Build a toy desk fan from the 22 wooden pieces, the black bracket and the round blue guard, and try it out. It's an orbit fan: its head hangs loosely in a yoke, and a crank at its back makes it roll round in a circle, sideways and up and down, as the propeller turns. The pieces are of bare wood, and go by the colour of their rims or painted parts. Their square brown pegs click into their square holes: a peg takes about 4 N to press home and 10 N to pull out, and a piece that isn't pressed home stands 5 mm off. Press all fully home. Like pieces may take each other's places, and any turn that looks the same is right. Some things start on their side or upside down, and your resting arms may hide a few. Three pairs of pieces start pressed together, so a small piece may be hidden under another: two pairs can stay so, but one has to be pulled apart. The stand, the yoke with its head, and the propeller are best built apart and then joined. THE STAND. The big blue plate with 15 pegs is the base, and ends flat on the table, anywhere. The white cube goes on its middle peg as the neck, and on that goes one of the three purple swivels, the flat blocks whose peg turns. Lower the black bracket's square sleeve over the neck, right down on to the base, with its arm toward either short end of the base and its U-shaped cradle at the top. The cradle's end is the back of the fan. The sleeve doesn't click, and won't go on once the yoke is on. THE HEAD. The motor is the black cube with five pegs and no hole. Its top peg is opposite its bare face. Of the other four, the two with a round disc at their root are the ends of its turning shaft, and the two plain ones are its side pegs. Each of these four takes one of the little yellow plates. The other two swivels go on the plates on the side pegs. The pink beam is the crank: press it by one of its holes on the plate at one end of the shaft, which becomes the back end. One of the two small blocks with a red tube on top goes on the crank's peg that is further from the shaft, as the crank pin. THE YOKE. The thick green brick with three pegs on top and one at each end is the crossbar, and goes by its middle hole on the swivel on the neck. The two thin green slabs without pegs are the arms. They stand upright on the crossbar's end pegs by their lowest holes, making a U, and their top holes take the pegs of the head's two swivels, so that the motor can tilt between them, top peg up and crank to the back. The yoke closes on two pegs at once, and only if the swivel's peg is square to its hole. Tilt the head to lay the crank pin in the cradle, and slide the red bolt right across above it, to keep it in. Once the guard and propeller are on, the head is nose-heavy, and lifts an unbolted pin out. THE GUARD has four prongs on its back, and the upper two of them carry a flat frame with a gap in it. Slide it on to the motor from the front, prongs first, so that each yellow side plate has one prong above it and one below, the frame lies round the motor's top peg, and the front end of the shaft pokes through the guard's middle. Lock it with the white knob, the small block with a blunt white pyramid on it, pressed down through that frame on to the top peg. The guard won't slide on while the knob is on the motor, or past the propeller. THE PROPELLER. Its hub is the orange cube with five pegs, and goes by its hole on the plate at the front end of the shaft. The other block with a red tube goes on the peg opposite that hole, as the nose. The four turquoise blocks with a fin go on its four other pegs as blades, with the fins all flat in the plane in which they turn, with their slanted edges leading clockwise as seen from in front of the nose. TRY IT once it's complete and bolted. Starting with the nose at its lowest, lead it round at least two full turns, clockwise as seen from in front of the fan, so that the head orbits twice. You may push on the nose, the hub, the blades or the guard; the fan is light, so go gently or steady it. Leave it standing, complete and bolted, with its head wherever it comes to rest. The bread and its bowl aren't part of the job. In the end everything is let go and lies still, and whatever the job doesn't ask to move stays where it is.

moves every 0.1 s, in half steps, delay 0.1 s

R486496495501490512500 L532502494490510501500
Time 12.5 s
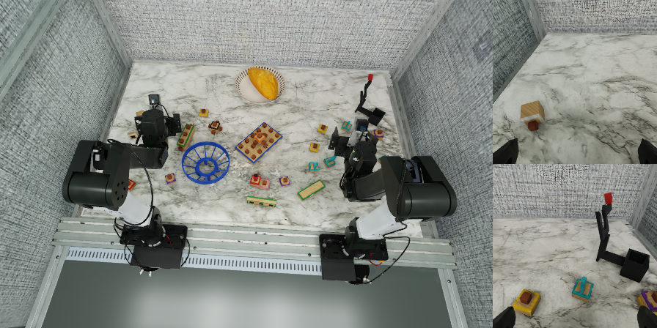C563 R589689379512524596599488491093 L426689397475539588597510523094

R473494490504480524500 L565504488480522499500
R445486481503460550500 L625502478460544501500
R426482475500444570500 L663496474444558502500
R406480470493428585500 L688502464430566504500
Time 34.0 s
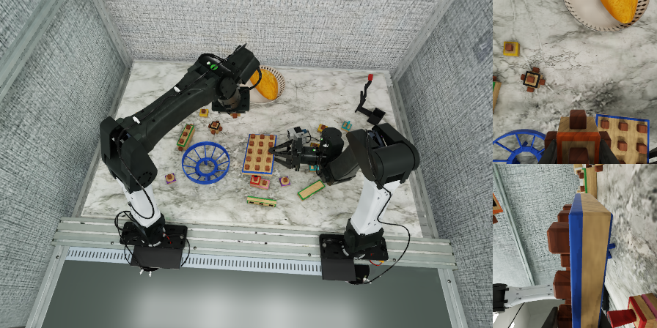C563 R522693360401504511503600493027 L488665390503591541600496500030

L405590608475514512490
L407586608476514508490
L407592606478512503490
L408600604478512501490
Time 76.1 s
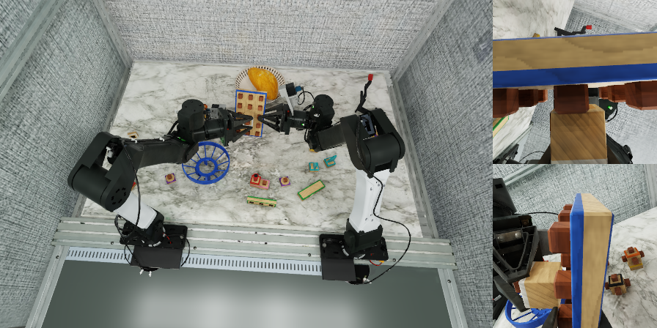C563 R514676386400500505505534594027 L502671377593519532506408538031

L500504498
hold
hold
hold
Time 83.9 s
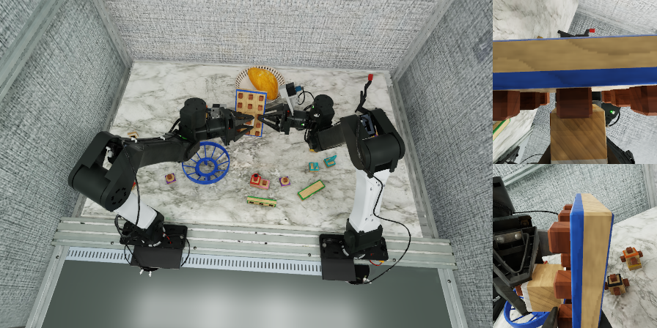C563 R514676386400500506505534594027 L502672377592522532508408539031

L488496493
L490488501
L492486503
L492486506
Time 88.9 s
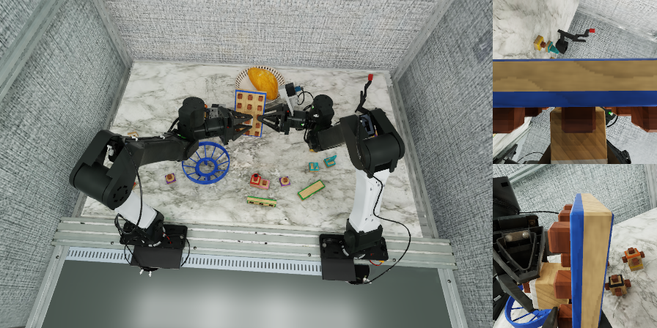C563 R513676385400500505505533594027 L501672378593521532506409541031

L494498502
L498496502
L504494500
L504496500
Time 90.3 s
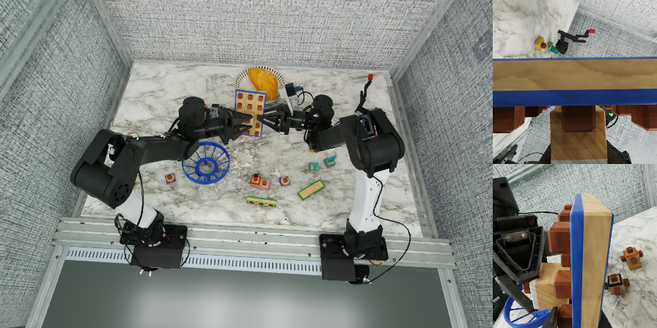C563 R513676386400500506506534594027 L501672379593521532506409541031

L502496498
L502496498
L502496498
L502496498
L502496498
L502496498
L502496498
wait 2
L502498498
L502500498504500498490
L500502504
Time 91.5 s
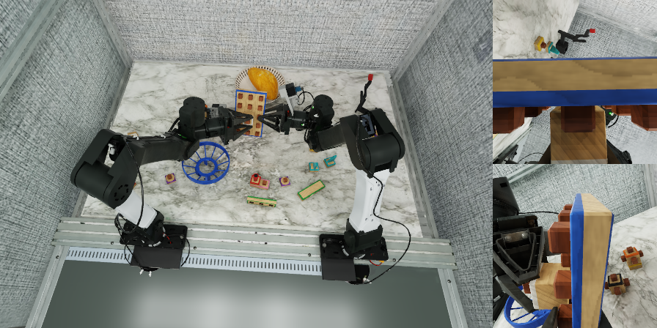C563 R514676386400500506505534594027 L502672378593521532506409541031

L497504510
R495496490500494502490 L493510516500496500490
R491492479502488502490 L489514523498492502490
R486488469504482502490 L484518527496488504490
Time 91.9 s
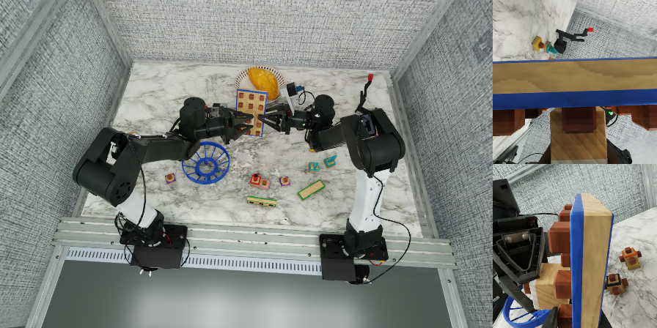C563 R514676386400500506506534594027 L502672379593519531506408539031

R483486461506478502490 L480522529496484504490
R481484453508476501490 L478524531494482506490
R479482449508472503490 L476526534494480506490
R479484451508472503490 L476526534494480506490
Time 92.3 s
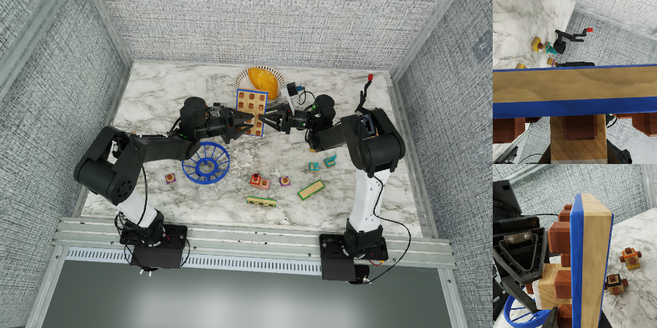C563 R514676386400499506506534594027 L502672379593519531506408539031

R478482445510470503490 L472528538492478506490
R476480439512468503490 L470532540491476509490
R476480433512464503490 L469534544491474509490
R474480432512462503490 L467536546491472509490
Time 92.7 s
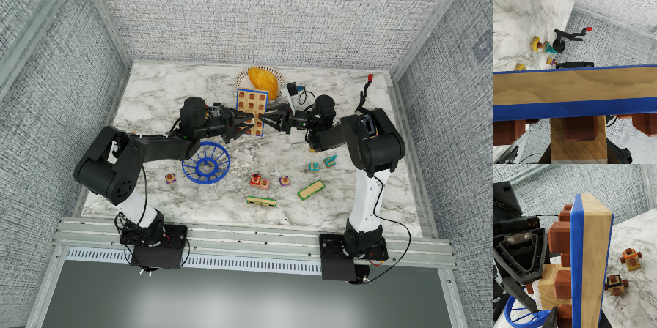C563 R515676386400499506505534594027 L503672379593519531506408538031

R474480434512462501490 L467536546491472509490
R474480434512462501490 L467536546489472509490
R474482434512462501490 L467538546489472511490
R474482434512462501490 L467538546489472511490
R474482434512462501490 L467538546489472509490
R474482434512462501490 L467538546489472511490
R474482434512462501490 L467538546489472511490
R474482434512462501490 L467538546489472511490
R479486451508472501490 L476530534490478507490
R484492465506480500490 L483524523492486505490
R486494477504486500490 L489518517494490504490
R487496481504488500490 L491516513494492504490
R489500489502492500490 L493512508494494502490
R492502495500496500490 L494510504494496502490
R494504500500498498490 L496508502496498500490
R496506504498502498490 L498506498496500500490
R497508510496504498490 L500504494496502500490
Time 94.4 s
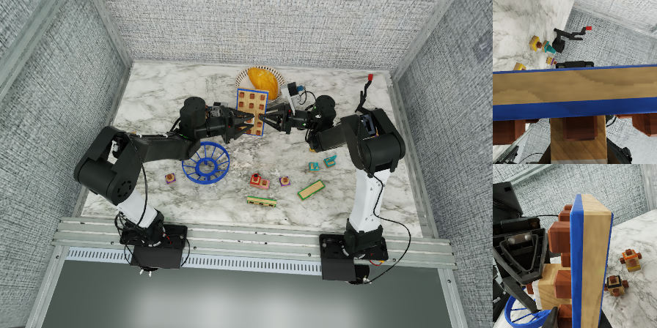C563 R515676386400499507506533594027 L503672379593518531506408538031

R499510512496506498490 L501502492498504500490
R499510514496506498490 L503500490
R499510514496506498490 L501500492
R499510514496506498490 L502500494
R499510514494506498490 L500500494
R499510514494506498490 L500500494
R499510514494506498490 L500500494
R499510514494506498490 L500500494
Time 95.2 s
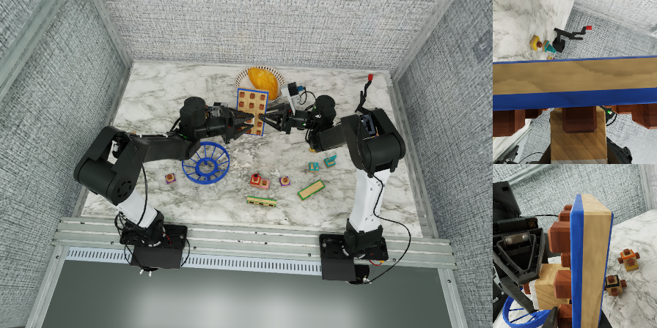C563 R515676386400499507506533594027 L503672379593518531506408538031

R499508512496506498490 L500500494
R499506512 L500498494
R499504508 L500498496
R498500506 L500496496
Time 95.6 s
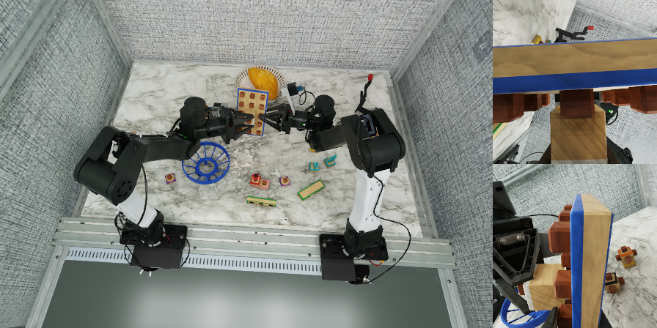C563 R515678387400501509508537593027 L503672379593519530506408538031

R500496506 L500500496
R500492506 L500504496
R500492506 L500508496
R502494504 L500508498
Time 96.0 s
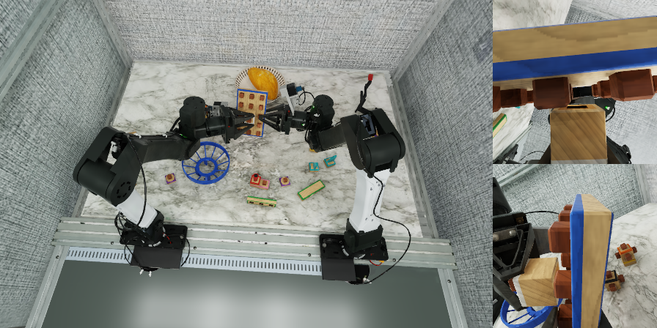C563 R515678387400501509509537593027 L503671379594518530506407537031

R502494502 L500508498
L500508498
L498508498
L498508498
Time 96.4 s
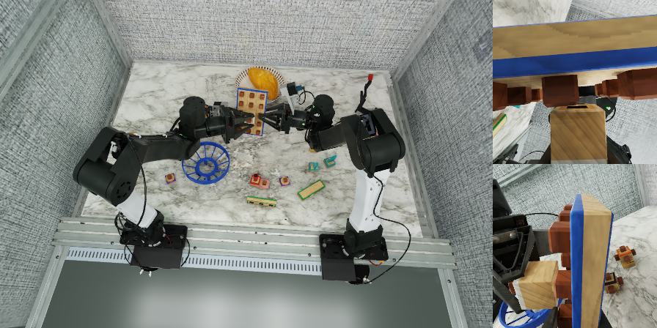C563 R515677388400500509509535593027 L503671379594518530506407537031

L498508498
L500506498
L500506498
L500504500
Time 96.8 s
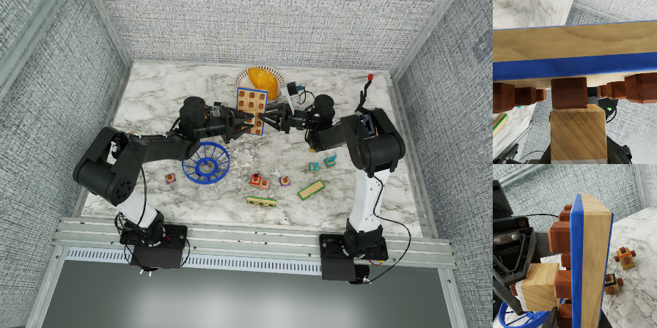C563 R515677388400500509509535593027 L503671379594518530506408538031

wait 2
R496500494500496500490 L498502496
R493498488500494500490 L496500494498498500490
R491496485502492502490 L493500490
R489494481502488502490 L491502489498496500490
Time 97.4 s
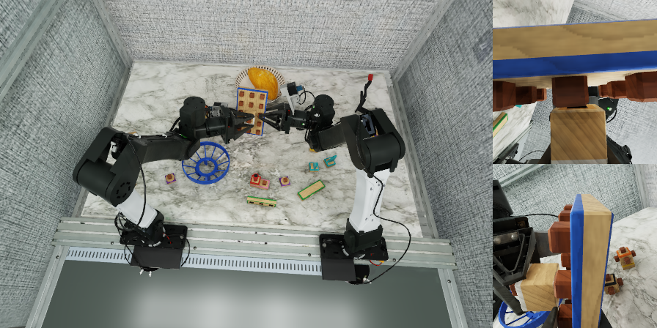C563 R515677388400500509509534593027 L502671378594518530506407538031

R489494479502488502490 L491506491496494502490
R491496483500490500490 L494508492496494502490
R493496486500492500490 L494506494496494502490
R495496490 L494508496496494502490
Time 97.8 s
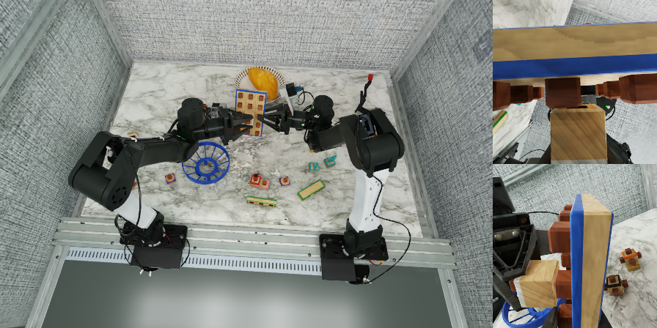C563 R514676386400499506506533594027 L502670377593518531506407537031

R495496490 L494510498496494502490
R495496492 L496510498496496502490
R495496492 L498510500
R496496494 L498510500
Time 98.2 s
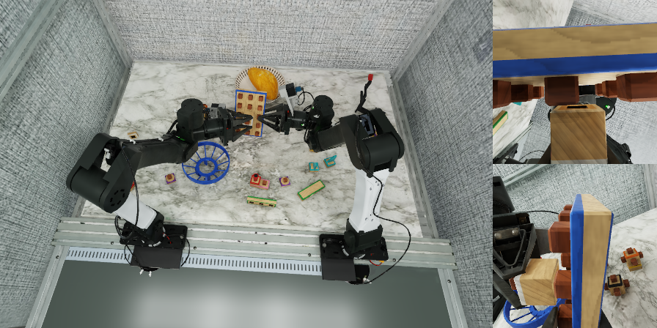C563 R513676386400499505505533594027 L501670376593519532506408538031

R498498496 L498508500
R498498498 L498506500
L498506500
hold
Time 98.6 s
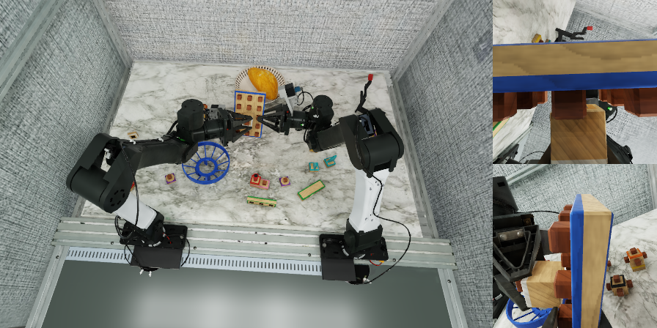C563 R513676385400499504503533594027 L501671376593520532506408539031

hold
hold
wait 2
L500496494500498498490
L501496488
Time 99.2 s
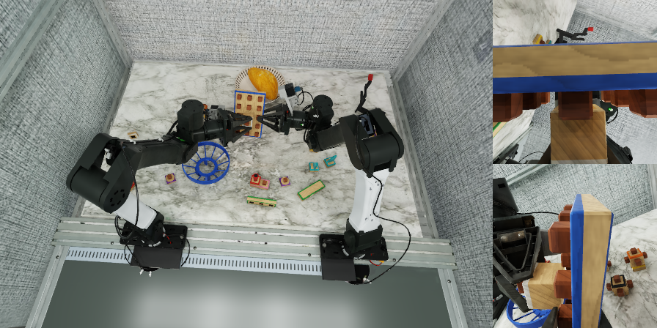C563 R513676385400499504503533594027 L501672376592520533506408539031

L501492486
L501490492
L500490498
L498498506
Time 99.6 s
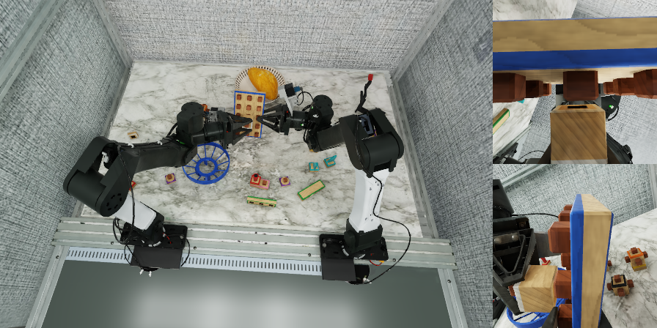C563 R513676385400499504503533594027 L501671374592520533505408540031

L497500510502498498490
L499500510
L503500510
L501502510
L501504508
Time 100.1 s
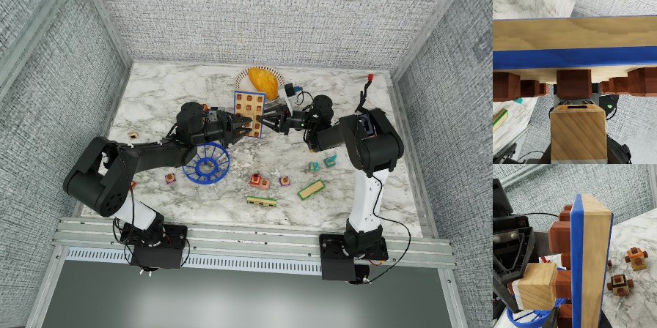C563 R513676385400499504503534594027 L501671374592519533505408540031

L501504508
L501504508
L501504508
L501502508
L500498506
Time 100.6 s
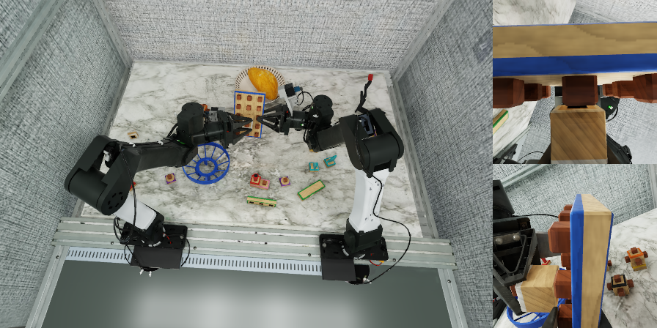C563 R513676385400499504503534594027 L501672375592519533505408540031

L500494504
L500494504
L500496504
L500496502
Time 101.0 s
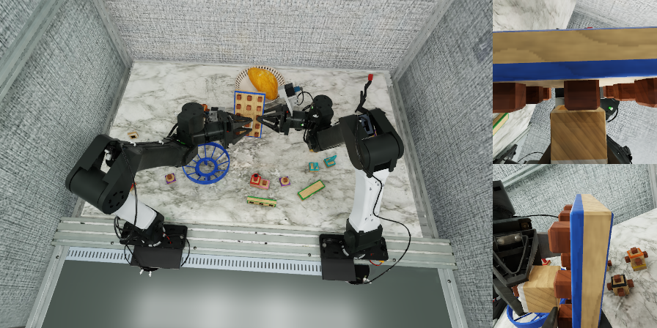C563 R513676385400499504503534594027 L501672375592519534505408539031

L500496502
L502496500
L502496500
L502496500
L502496500
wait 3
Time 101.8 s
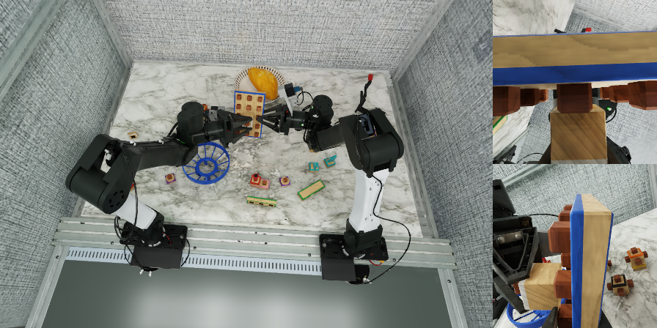C563 R513676385400499504503534594027 L501671376592519534504408539031

hold
L499500492498500502490
L501498486
L501498486498500504490
L499498488
L499500490
L498504498
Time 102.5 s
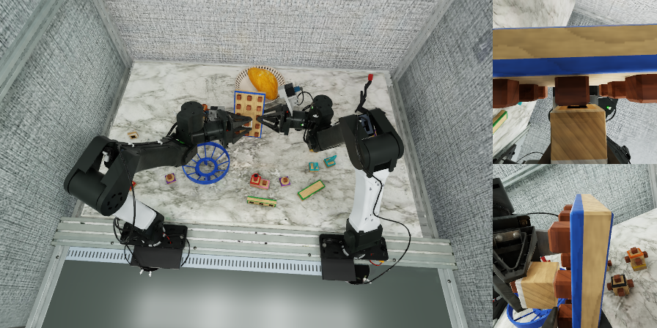C563 R513676385400499504503534594027 L501671375592519534505408540031

L496504504
L496504504
L500504502
L500506502
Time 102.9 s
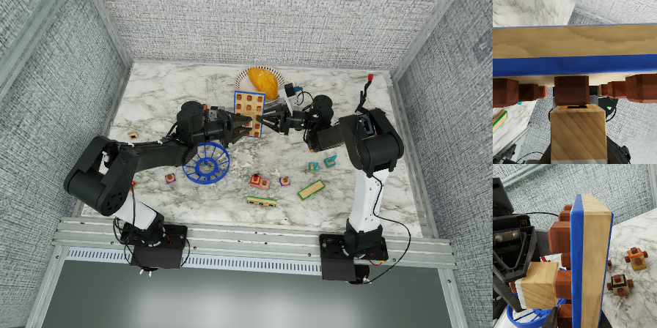C563 R513676385400499504503534594027 L501671375592519534505408540031

L498506502
L498508502
L498508500
L498508500
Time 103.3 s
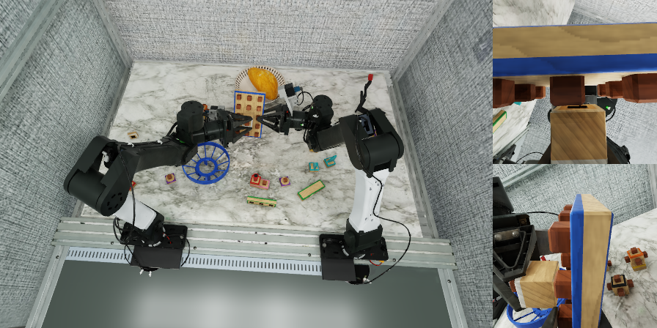C563 R513676385400499504503534594027 L501671375592519534505408539031

L498508500
L500506500
L498504502
L498502502
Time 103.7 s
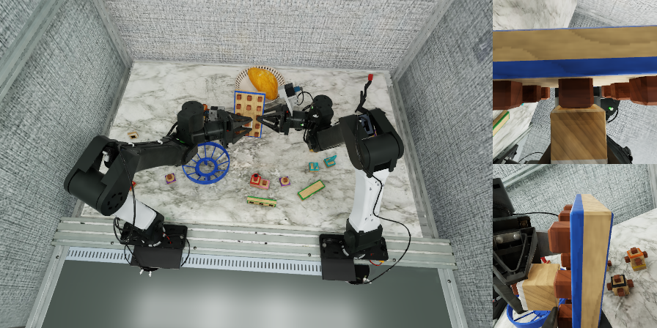C563 R513676385400499504503534594027 L501671375592520533506408540031

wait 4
L502500502498498498490
L502500502
L500500504
L500498504
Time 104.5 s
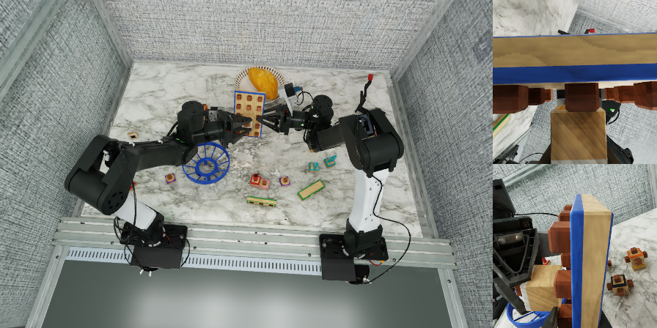C563 R513676385400499504503534594027 L501672375592521534506409540031

L502498504
L504496502
L508496499500500498490
L504494502
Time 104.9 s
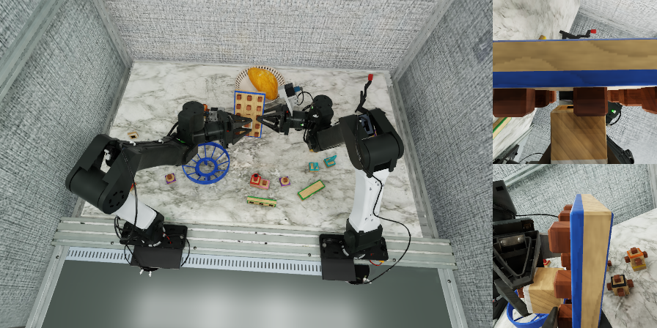C563 R513676385400499504503534594027 L501673376592521533506409541031

L500496504
L498494504
L498492504
L502490504
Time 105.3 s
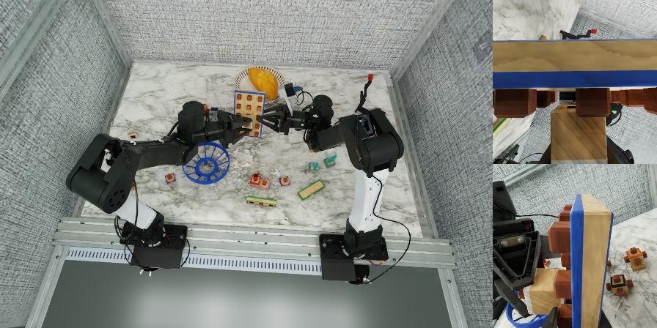C563 R513676385400499504504534594027 L501673376592522533506409541031

L506490502
L506494500
L506498500
L506500500
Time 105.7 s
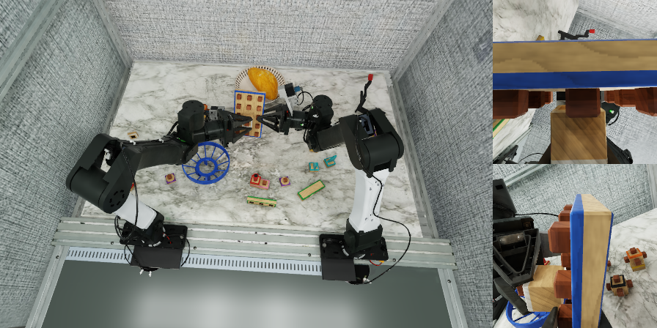C563 R513676385400499504504534594027 L501672376592521533506409541031

L506500500
L506498500
L506498500
L504498500
L502498500
hold
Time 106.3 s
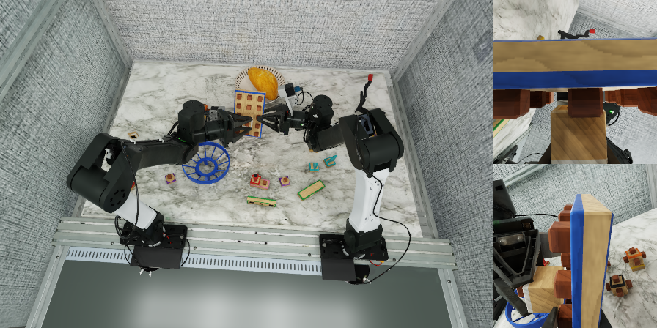C563 R513676385400499505504534594027 L501672376592521533506409541031

hold
L496494498
L490488495
L492490495
L494490492
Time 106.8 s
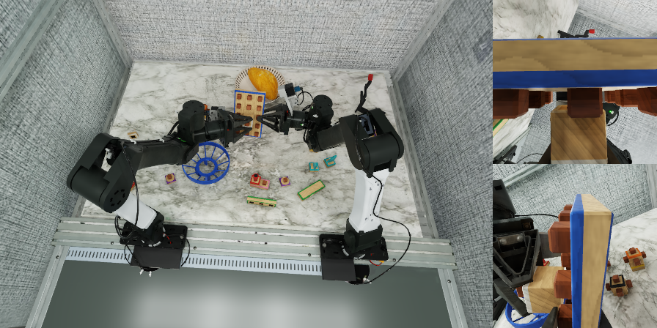C563 R513676385400499504504534594027 L501672376592521534505409541031

L494492496
L494496498
L494496500
L496496502
L496498502
L496498504
L494500504
L494500504
L498500502
L502502500
L498502502
L494504504
L492504506
L492502506
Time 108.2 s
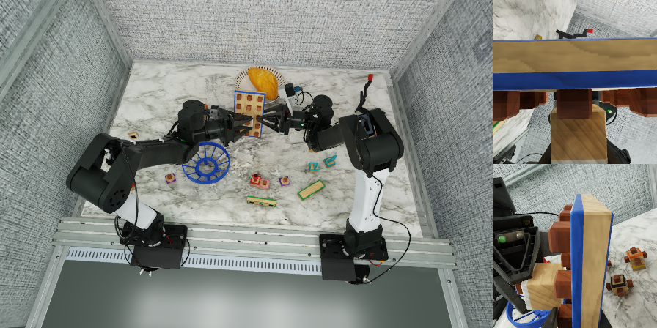C563 R513676385400499504504534594027 L501671376592520533505409541031

L496500504
L500498504
L500500504
L500502504
hold
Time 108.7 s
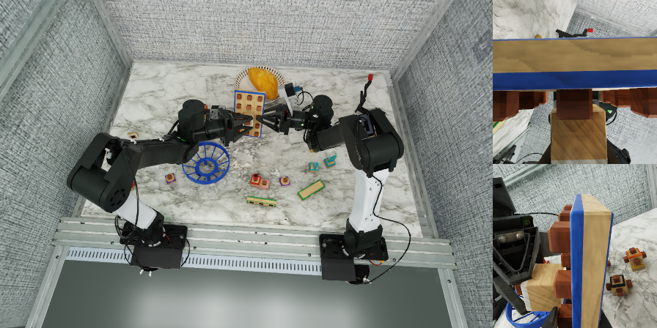C563 R513676385400499504504534594027 L502671377592520533505409541031

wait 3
L492500497
L484498493502500502490
L484498493
L484498493
L486500495
L488502497
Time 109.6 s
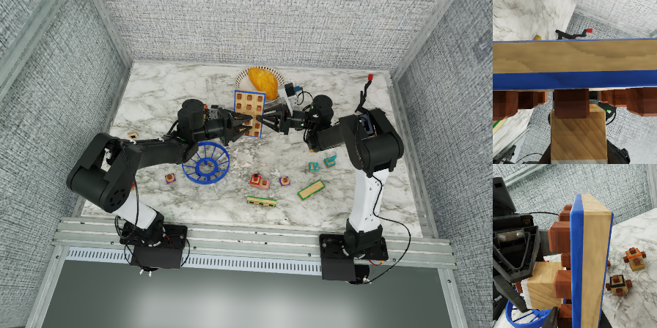C563 R513676385400499504504534594027 L501671377592520533505409540031

L488504499
L488506501
L490506501
L490506503
L490506503
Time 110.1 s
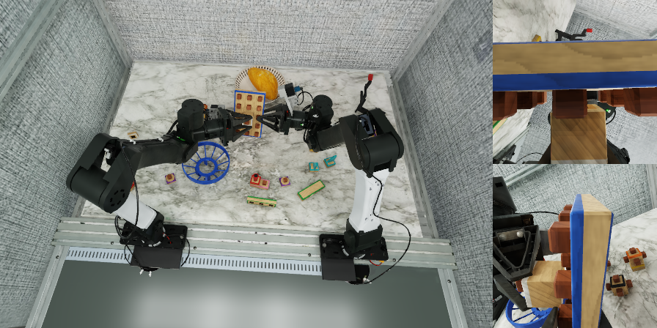C563 R513676385400499504504534594027 L501671377592520533505409540031

L490506503
L494508502
L498508500
L494508502
L492510505
L490508505
L490506505
L494504504
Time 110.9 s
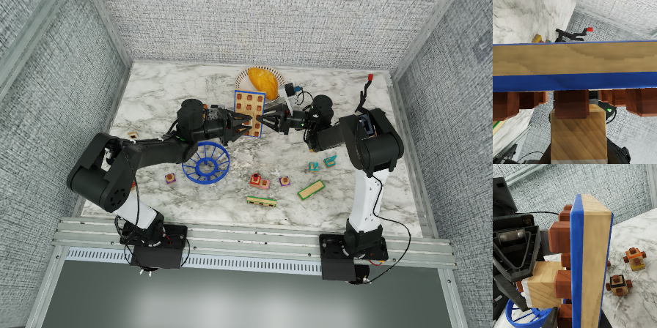C563 R513676385400499504504534594027 L501671377593520532505408540031

L498504502
L500504502
L500506502
L500506502
L500506502
L500506502
L500506502
L500506502
L500506502
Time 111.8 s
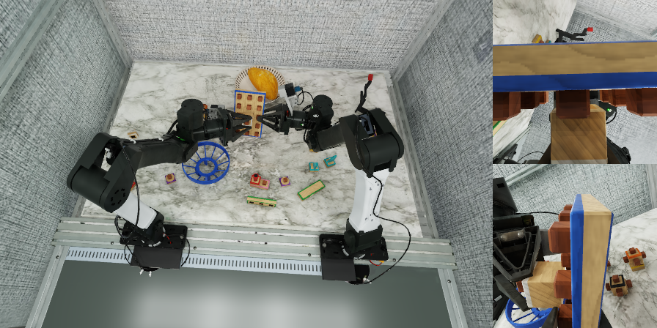C563 R513676385400499504504534594027 L501671377593520532506408540031

L498504502
L498504502
hold
hold
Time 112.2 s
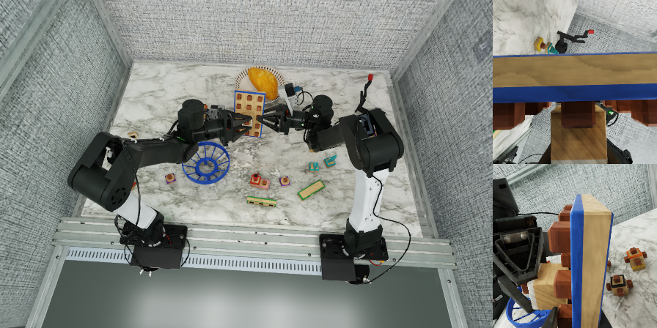C563 R513676385400499504503533594027 L501672377592521533506409540031

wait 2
L502500498
L504500500500498498490
L502502504
L499502510
R497496490500496500490 L495506516498496498490
